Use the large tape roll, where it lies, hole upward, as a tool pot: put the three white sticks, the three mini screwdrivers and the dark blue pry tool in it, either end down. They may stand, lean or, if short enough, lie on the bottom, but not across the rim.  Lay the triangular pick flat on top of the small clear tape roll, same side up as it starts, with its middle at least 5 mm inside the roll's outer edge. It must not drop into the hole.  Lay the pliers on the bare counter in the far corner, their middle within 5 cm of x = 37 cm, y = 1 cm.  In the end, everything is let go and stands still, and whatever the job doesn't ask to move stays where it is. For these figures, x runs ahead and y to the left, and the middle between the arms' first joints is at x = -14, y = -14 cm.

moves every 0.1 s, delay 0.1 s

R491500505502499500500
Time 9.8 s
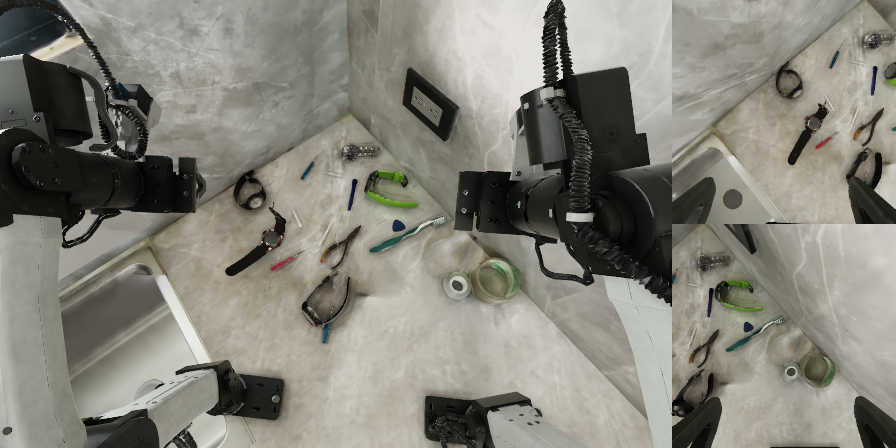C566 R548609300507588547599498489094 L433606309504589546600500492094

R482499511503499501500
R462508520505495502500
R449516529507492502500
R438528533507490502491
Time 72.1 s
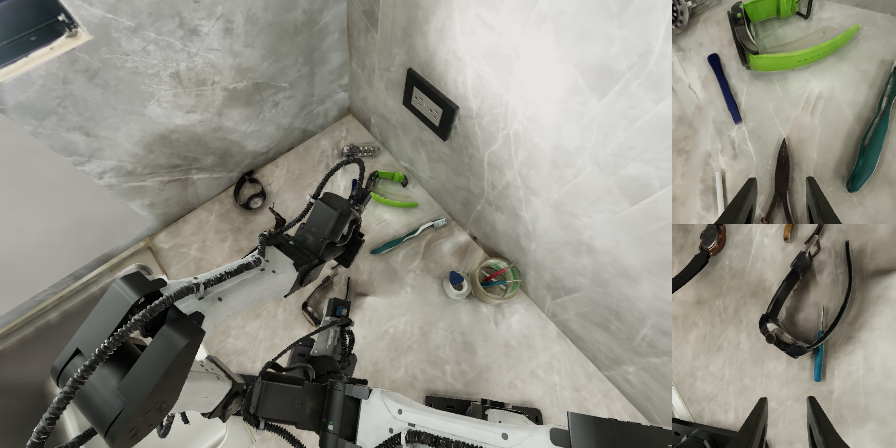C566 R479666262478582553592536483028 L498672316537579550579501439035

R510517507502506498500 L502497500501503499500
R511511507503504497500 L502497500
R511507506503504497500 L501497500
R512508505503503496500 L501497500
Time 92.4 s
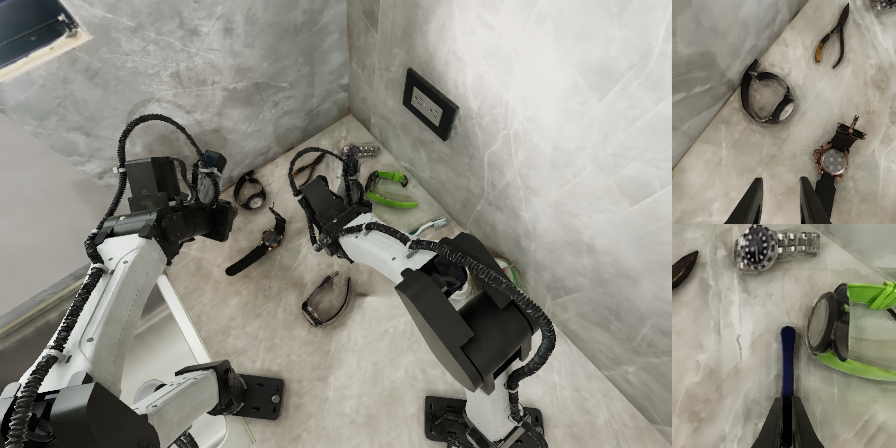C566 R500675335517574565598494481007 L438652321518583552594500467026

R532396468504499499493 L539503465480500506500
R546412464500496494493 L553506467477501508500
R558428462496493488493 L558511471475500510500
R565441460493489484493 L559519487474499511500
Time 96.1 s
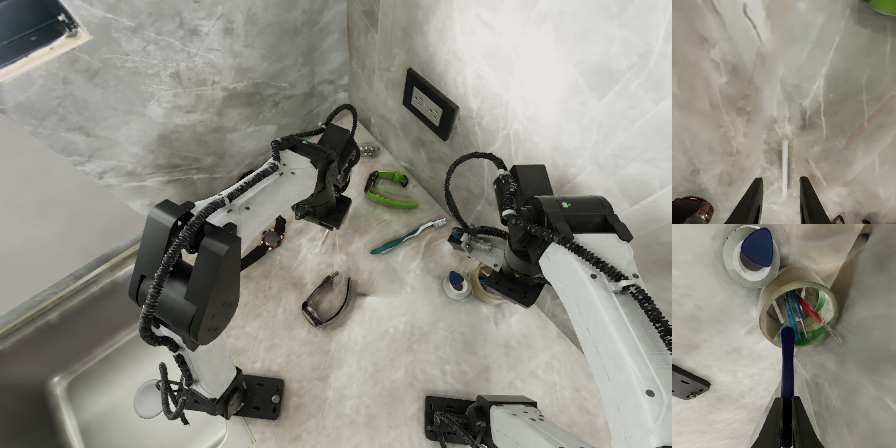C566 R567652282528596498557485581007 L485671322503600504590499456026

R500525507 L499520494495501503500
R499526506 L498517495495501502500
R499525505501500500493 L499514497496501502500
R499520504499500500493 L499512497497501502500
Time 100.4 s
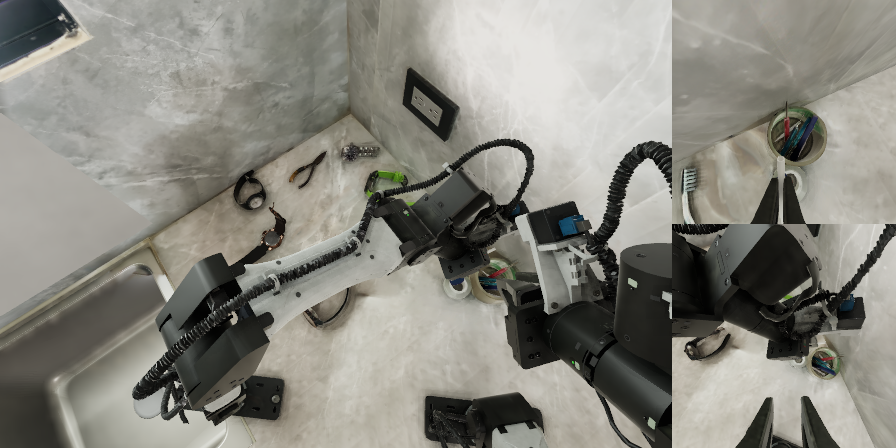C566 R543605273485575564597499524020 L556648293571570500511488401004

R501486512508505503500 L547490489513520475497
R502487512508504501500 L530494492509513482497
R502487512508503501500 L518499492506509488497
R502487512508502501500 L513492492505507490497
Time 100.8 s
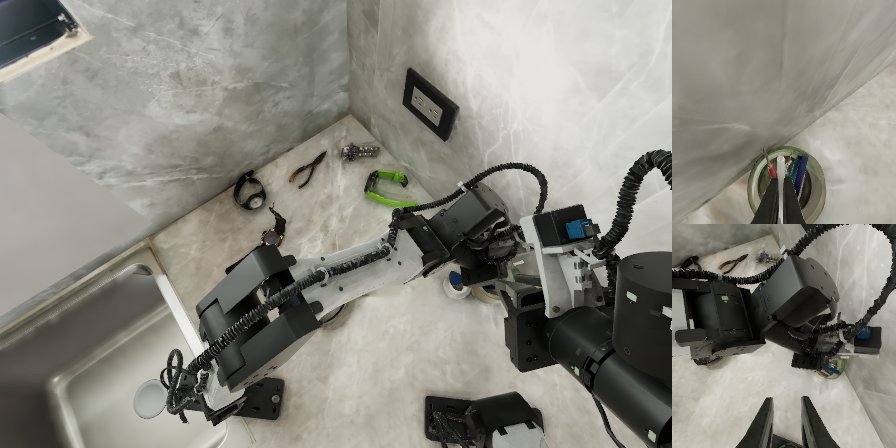C566 R543604273485574565598501521020 L567654290579561493495494400004

R501487512508502500500 L511483494504506490497
R500488510507501500500 L511478496504505490497
R501491508505501500500 L510477496504505491497
R500493505503501500500 L509479496504505491497
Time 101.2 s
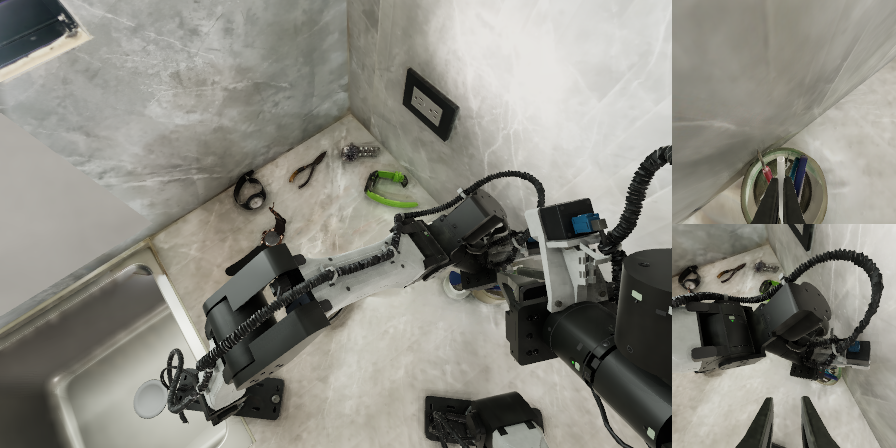C566 R543602275486571569598500519020 L568656289580560492494495400004

R500495502 L509479496504505492497
R500497501 L507480497504504493497
R500498500 L505484497503503494497
R500498500 L504486499502502496497
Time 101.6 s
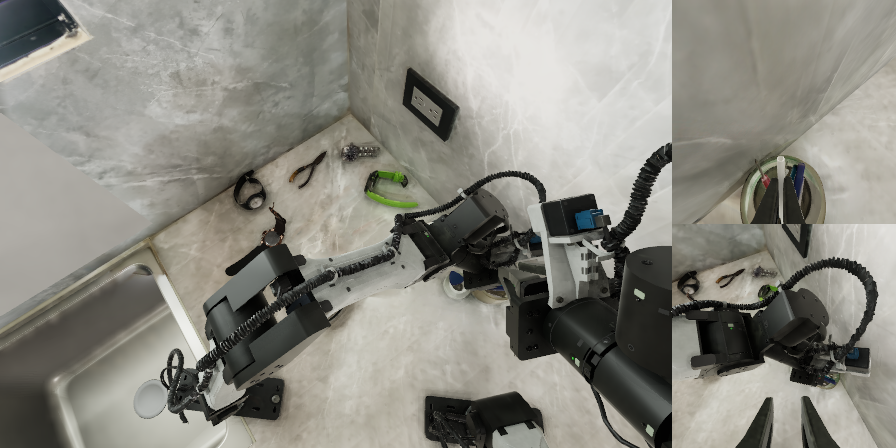C566 R543601276487570570598500519020 L570654288582557490490497401004

R500498499 L502488500501501497497
L500491500
L500491501
L500492502
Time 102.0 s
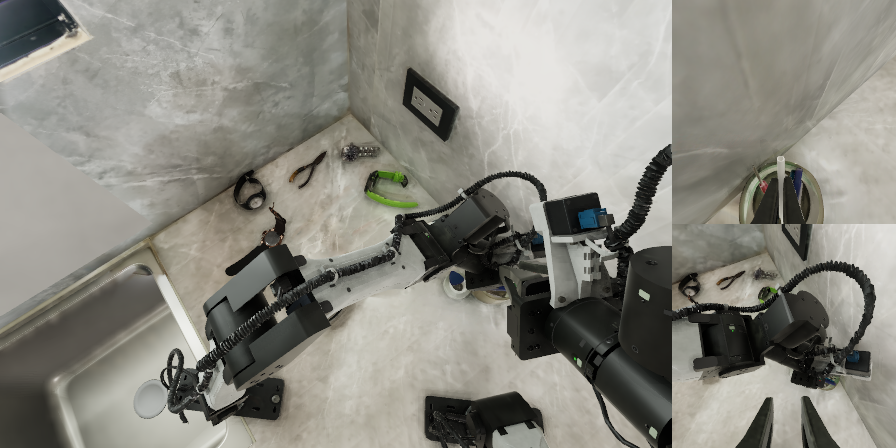C566 R543600276487570571598500519020 L570653288583555489488498401004

L500492502
L500492501
L500492501
L500492501
L500494501
L500497501
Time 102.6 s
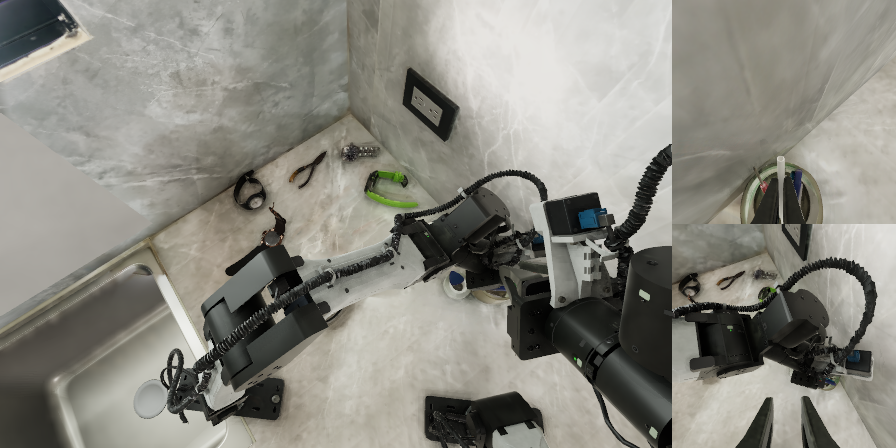C566 R543600276487570571598500519020 L570652288583555489488498401004

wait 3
L501506502501499499497
L502511503502499498497
L500522502
L496536501
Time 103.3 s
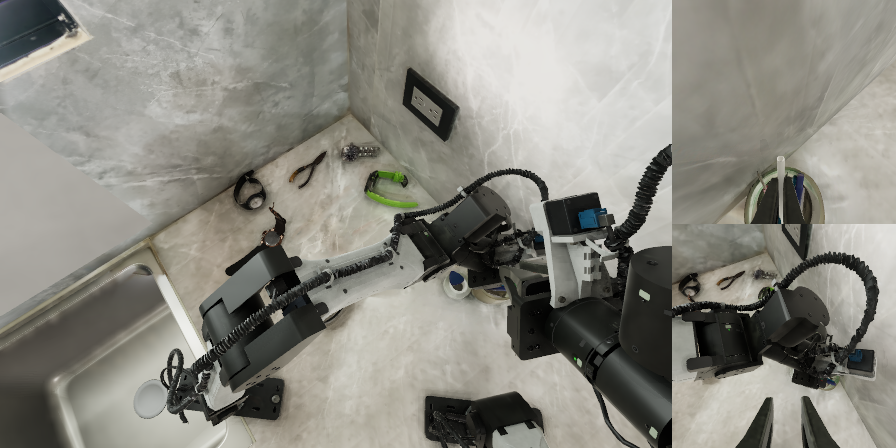C566 R543600276487570571598500519020 L571650288585552490488501401004

L492544499498499503497
L492544499497499505497
L495538499497499505514
L495536499497500506513
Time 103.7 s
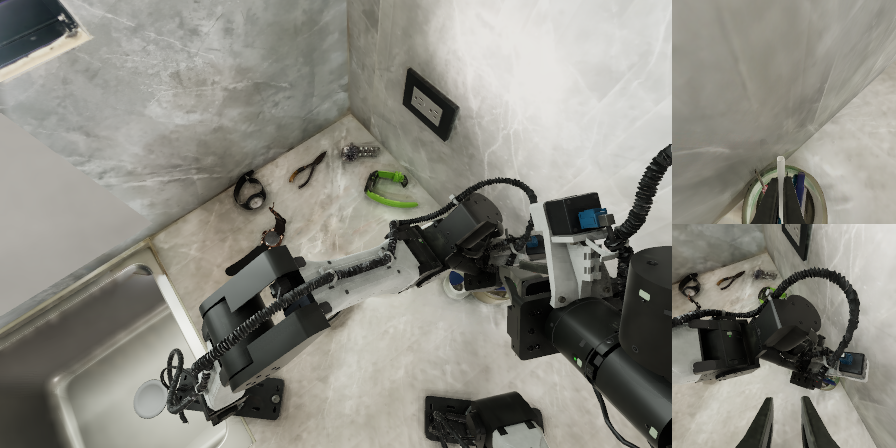C566 R543600276487570571598500519020 L570652288586550491488502401005

L495537499497499506510
L494538499496499507500
L494538498496500507500
L494538499496499507500
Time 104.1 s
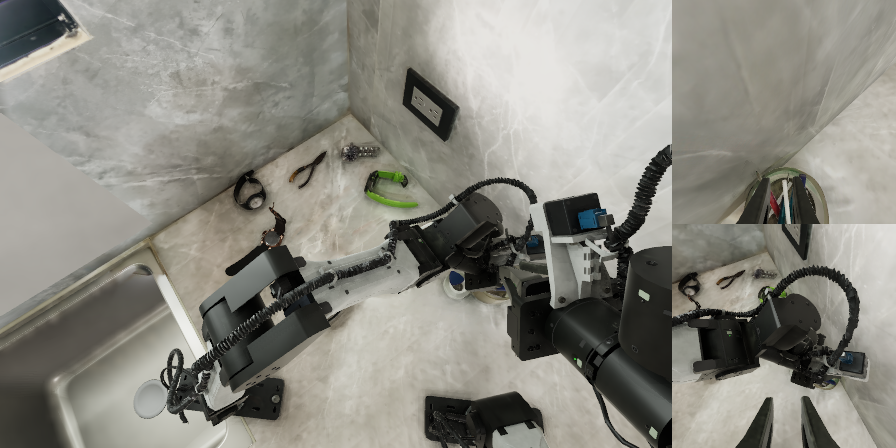C566 R543601276487570570598500519020 L571652288586550491488503401016

L495535498496500506500
L496523498498500504500
L498502498498500503500
L499486498499500502500
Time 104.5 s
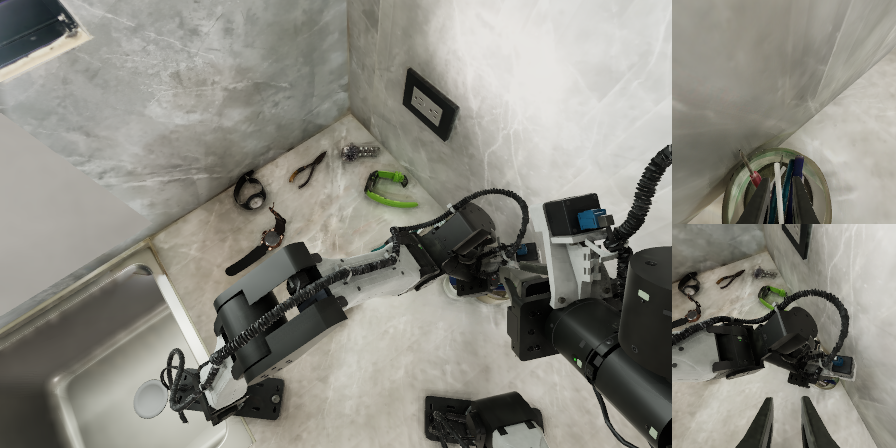C566 R543601276487570570598500519020 L569663287583555489488498401016

L490463494
L481441491500500500500
L459433484502500497500
L441435476504500494500
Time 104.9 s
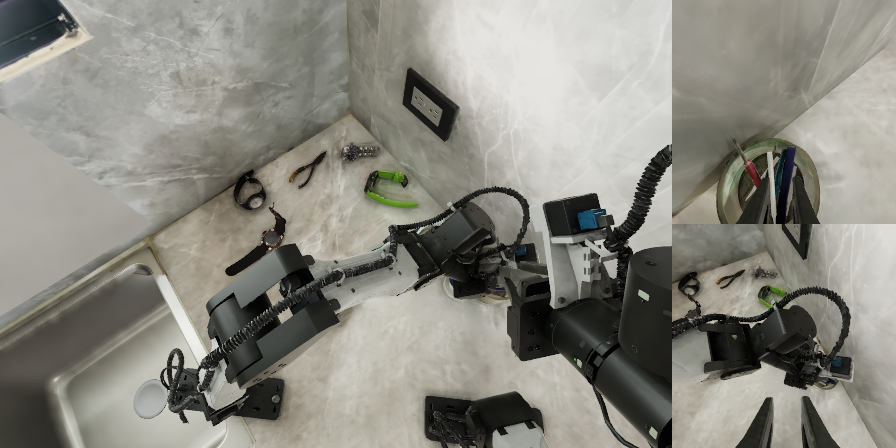C566 R543601276487570570598500519020 L566659285581557488489496401016

L423461469502501497500
L418484469
L421495470
L424496470
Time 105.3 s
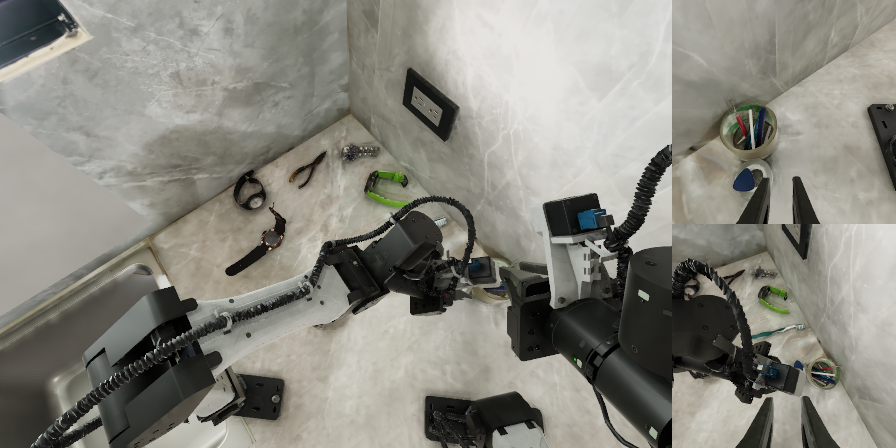C566 R543601276487570570598500519020 L542649276583555490490498401016

L439496474501502498500
L450499477501502498500
L466503483
L474505486
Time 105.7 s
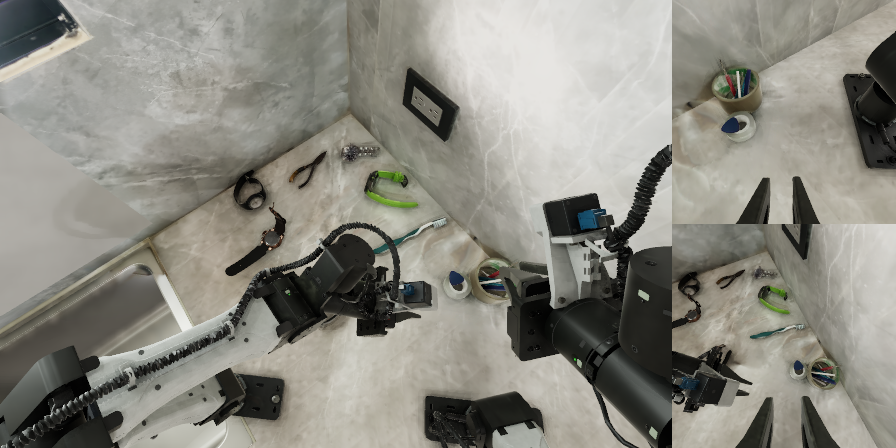C566 R543601276487570570598500519020 L523650270584554492491499400016

L485500491
L491496493
L494494494
L495494495
